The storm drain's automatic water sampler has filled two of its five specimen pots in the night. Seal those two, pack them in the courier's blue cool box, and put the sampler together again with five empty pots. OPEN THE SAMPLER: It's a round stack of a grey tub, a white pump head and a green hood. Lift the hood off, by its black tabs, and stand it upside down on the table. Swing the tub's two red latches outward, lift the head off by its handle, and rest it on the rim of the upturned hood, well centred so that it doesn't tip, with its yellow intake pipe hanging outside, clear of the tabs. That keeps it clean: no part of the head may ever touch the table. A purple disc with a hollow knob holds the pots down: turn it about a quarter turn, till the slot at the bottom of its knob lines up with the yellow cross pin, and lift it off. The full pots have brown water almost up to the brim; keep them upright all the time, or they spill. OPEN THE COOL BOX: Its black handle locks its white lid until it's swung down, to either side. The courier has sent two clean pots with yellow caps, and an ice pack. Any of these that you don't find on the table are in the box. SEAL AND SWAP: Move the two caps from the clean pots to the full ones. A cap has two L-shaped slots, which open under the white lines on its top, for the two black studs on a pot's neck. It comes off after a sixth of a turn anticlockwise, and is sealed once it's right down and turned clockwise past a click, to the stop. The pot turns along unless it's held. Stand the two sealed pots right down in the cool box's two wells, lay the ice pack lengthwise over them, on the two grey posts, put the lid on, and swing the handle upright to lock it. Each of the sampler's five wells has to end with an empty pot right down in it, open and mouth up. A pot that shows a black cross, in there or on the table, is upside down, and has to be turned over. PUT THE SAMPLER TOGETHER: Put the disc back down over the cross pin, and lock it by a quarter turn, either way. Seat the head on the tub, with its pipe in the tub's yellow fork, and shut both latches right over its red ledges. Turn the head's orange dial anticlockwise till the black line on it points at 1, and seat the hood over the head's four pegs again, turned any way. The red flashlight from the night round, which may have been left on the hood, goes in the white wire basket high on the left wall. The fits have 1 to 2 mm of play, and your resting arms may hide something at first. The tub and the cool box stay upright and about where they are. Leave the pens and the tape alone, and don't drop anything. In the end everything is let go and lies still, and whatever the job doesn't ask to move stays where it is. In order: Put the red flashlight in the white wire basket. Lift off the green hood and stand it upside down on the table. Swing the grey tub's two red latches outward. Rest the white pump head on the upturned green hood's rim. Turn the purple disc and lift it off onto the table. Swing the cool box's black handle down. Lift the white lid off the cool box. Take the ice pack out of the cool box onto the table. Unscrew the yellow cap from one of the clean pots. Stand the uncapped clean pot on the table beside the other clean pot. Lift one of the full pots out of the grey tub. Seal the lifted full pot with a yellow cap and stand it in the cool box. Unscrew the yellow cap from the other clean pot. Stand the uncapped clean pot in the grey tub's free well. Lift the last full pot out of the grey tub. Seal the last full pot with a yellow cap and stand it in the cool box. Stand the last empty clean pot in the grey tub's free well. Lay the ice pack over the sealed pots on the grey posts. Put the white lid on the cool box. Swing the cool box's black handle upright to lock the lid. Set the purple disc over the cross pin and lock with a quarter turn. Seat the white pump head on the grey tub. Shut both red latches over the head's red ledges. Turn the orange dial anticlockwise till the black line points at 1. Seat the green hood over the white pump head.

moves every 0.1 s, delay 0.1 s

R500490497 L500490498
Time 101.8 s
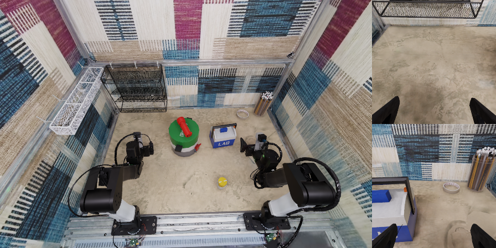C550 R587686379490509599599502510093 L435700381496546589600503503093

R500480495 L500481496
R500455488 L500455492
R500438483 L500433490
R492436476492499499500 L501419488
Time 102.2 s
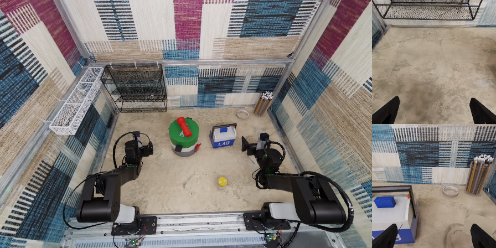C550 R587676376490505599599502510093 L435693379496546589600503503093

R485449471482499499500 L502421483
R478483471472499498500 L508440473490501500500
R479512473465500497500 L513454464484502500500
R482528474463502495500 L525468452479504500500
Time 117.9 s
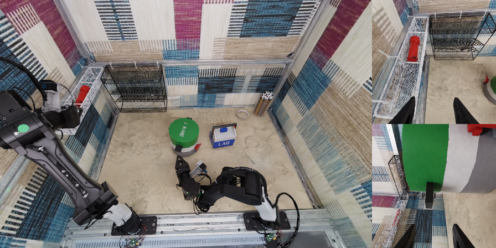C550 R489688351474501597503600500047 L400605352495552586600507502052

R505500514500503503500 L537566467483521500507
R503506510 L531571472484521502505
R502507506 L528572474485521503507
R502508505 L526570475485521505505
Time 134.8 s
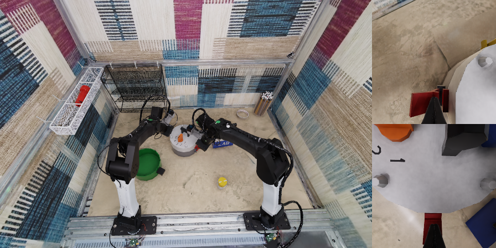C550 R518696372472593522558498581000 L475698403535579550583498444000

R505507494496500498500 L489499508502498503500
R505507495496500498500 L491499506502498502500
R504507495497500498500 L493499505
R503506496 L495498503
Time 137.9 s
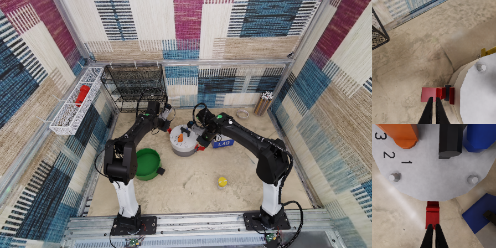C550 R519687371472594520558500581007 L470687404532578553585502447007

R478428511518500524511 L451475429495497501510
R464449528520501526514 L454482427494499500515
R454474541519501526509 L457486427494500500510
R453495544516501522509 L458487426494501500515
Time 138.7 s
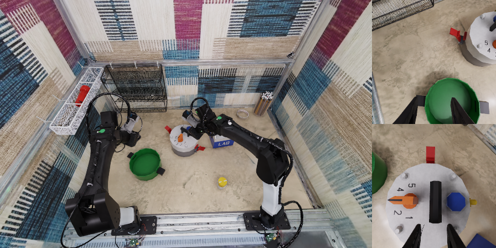C550 R504680386448576540559499580034 L434664366521579558591506460047

R479487517509500512500 L468490423491504497510
R483488512507500509500 L478488434494506496511
R486491508505500508500 L489487445496508496506
R489491505503500506500 L501491458497509495506
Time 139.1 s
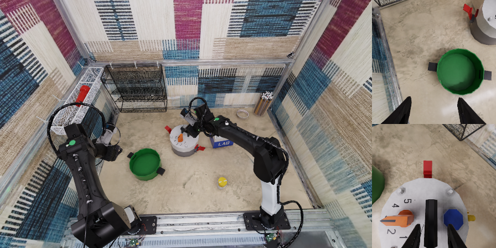C550 R500680390444570544560498580034 L416659346515582555594505466063

R490490504503500506500 L505494467497509495500
R491490503503499505500 L508496476498508494500
R491490503503499505500 L509497483499506494500
R491490502503499505500 L510500489499505494500
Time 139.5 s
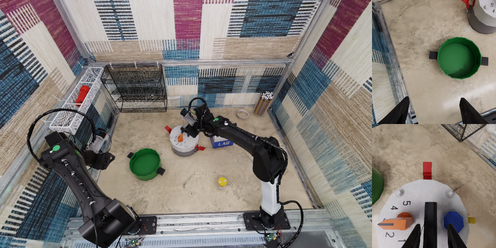C550 R499680391443569544560498580034 L413656336516583553593506463067

R493490502503500505500 L510501492499505494500
R494493501502500504500 L510501495499504494500
R497495499 L510501496500503494500
R499498499 L510501497500502494500
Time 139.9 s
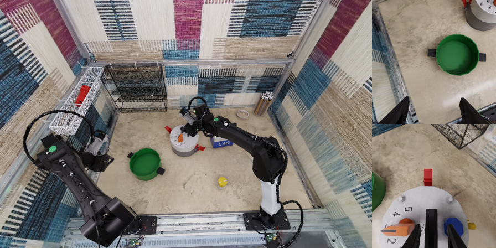C550 R497678392440566546560499580034 L413656334518583552592505460067

R501499498 L510501498500502494500
R501498499 L510501498500502494500
R501498499 L510501498500502494500
R501497499 L508501498500501495500
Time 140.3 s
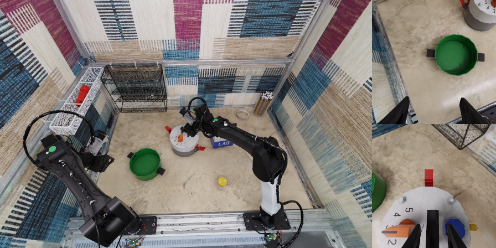C550 R497679392440565546560499580034 L413656334519583552591504460067

R501497499 L506502499499501496500
R501497499 L503502499
R501497500 L501502500
R501496500
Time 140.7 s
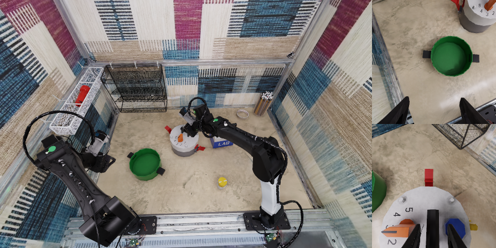C550 R497679392440565546560499580034 L415656334523582552591501459067

R501496500
R501497500
R501497500
R501496500
R501497500
R501497500
R501497500
R501497500
R501497500
R500498500
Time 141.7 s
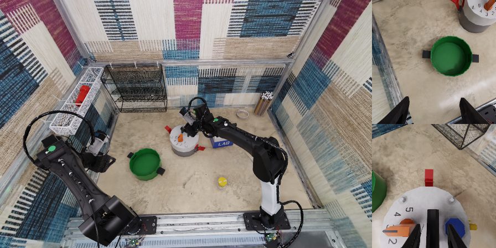C550 R497678391440565546560499580034 L415656334523582552591500459067

hold
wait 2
R499509501498500498500
R498519501497500497500
R498522501496500497500
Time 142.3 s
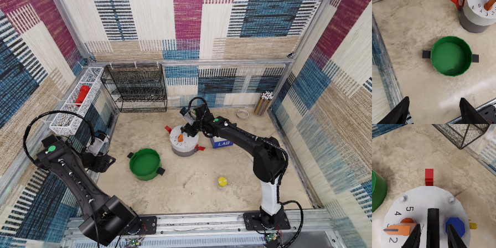C550 R497678391440566545560499580034 L415656334523582552591500459067

R497525502496500497500
R497526502496500497500
R497527502496500496500
R497527502496500497500
R497526502496500497500
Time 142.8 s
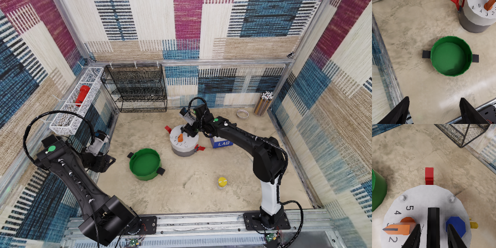C550 R497679391440566545560499580034 L415656334523582552591500459067

R497524502497500497500
R497524502497500497500
R497523502497500497500
R497523502497500497485
R497519502497500497485
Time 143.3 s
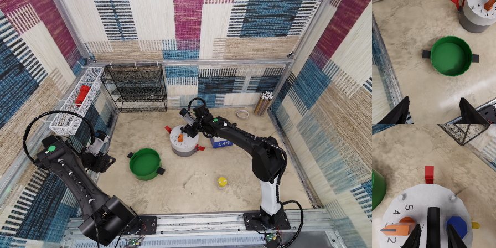C550 R497681391441568544560500580031 L415656334523582552591500459067

R498510502499500499479
R499499502500500500487
R499495501501500500489
R499494501501500500489
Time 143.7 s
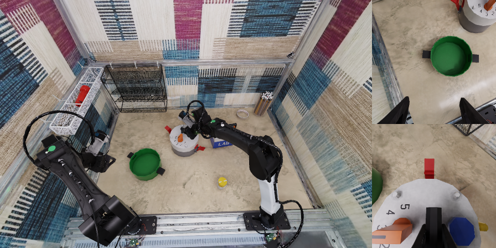C550 R497686391442570542560501580018 L415656334523582552591500459067

R499486501502500501489
R500478501503500503490
R500467500505500504490
R500456500506500505490
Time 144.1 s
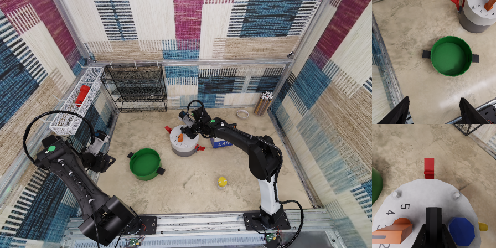C550 R497686391443571542560501580018 L415656334523582552591500459067

R500439499506500505490
R499423499506500505490
R483421489507499506490
R467429478507498507490
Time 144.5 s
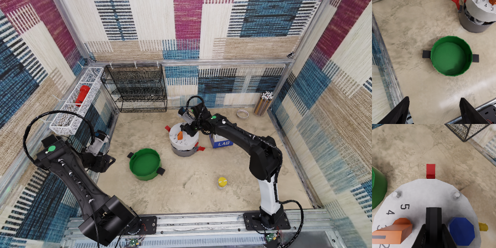C550 R496677391443570542560500580018 L415656334523583551591500459067

R446449461505495507490
R434464452503495507490
R429478453502496507490
R430489459502498506490
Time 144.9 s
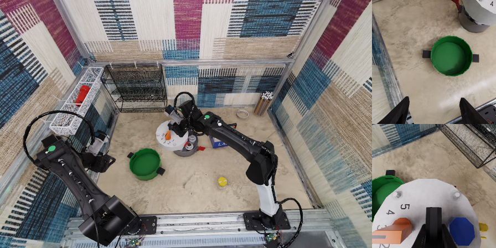C550 R478663378436566540553499585018 L415656334523583551591500459067

R432496464502499506490
R433497466502500507490
R439497470503501507490
R444497473503501507490
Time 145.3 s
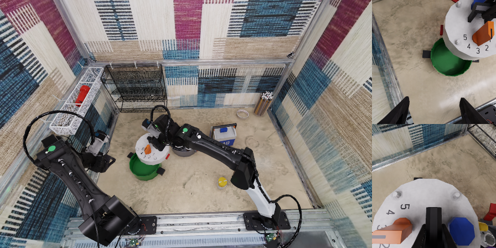C550 R454668361433566534546500589018 L415656334523583551591500459067

R464505487501502504490
R483513499500503502490
R498515508500504500490
R503517514499505499490
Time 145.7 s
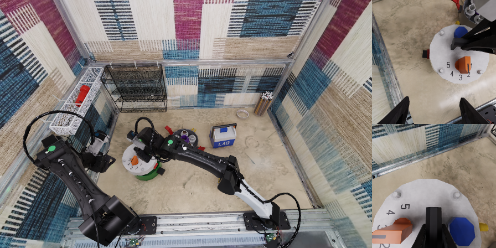C550 R441673352431565533543500590018 L415656334523583551591500459067

R505520512498504498490
R503515509498503499490
R500505508499503502490
R498496508501503504490
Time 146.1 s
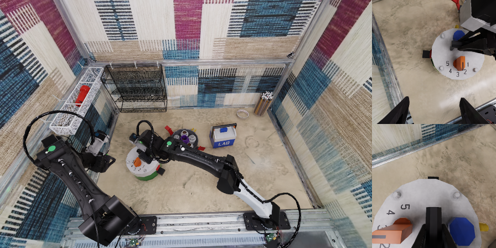C550 R443682354436570533545500589018 L415656334523583551591500459067

R498492509501503505490
R498490509502502505490
R497486510502502506490
R496485510502502506490
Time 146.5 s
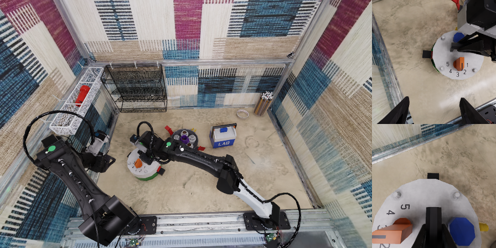C550 R443684353437571532545500589018 L415656334523583551591500459067

R497486510502502506490
R496485510502502506490
R496486509502502506490
R497487507502502505490
R498489505502501504490
R499492501
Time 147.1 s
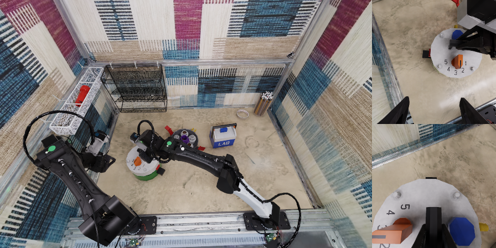C550 R442682355435568534547501588018 L415656334523583551591500459067

R500493499
R501492498
R501491499
R501491499
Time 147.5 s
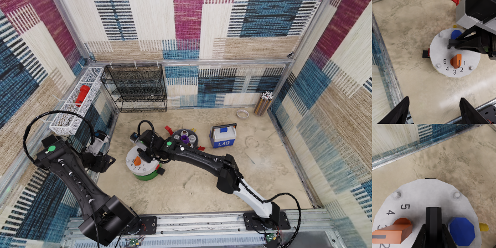C550 R442683356435568534547501588018 L415656334523583551591500459067

R501491500
R501491499
R501491500
R501491500
R501494500
R500497499
hold
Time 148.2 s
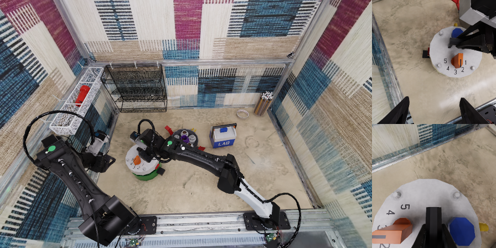C550 R442680356434567534547501588018 L415656334523583551591500459067

hold
R500502501
R500502500
hold
R500508500499500498490
R499515500499500497490
R499518500498500497490
R498521500498500496490
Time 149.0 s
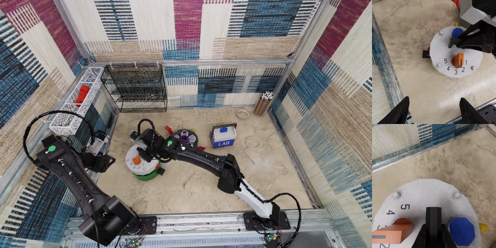C550 R442680356434567534547501588018 L415656334523583551591500459067

R498523501498500496490
R498524501498500496490
R498528501498500496490
R499529501497501496490
